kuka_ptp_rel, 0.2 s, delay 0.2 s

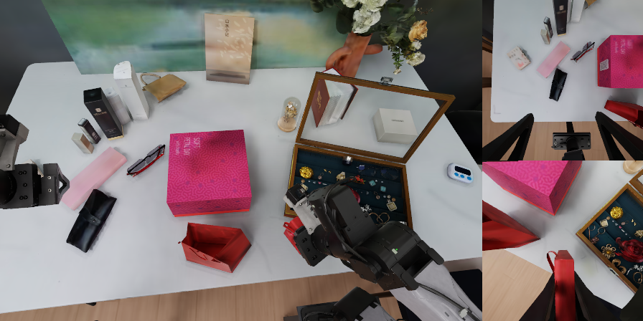R joints 27 49 50 -64 1 -1, 178 -183 161, 39 21 -90, 47 -88 1, 22. L joints 13 77 98 -84 7 11, 275 324 299, 45 -1 -89, 1 -100 1, 92. Camera 22 -12 758, 51 -8 -86, -11 -99 3

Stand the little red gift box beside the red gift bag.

R: PTP_REL {A1 -0.81, A2 -1.53, A3 -4.69, A4 2.69, A5 -0.36, A6 -0.59}
R: GRIP(16.5)
